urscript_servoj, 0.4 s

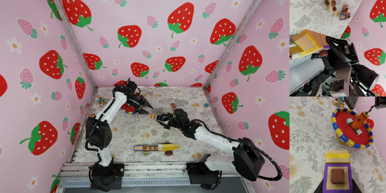R joints 38 75 40 7 -14 -40, 282 -25 178, 51 72 -47, 84 -28 47, 31. L joints -21 104 98 -71 57 -49, 294 38 264, -19 -83 -52, 44 -55 71, 43. Camera -114 86 904, 63 -2 -78, -2 -100 2
servoj([0.6679, 1.3082, 0.6906, 0.1155, -0.2511, -0.6972]) # right
rq_move(170) # right
servoj([-0.3600, 1.8179, 1.7174, -1.2451, 1.0019, -0.8528]) # left
rq_move(138) # left

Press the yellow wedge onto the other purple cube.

servoj([0.6195, 1.5458, 0.7745, 0.1372, -0.5144, -0.7005]) # right
rq_move(255) # right
servoj([-0.3322, 1.6908, 1.5906, -1.1444, 0.8376, -0.7053]) # left
rq_move(136) # left
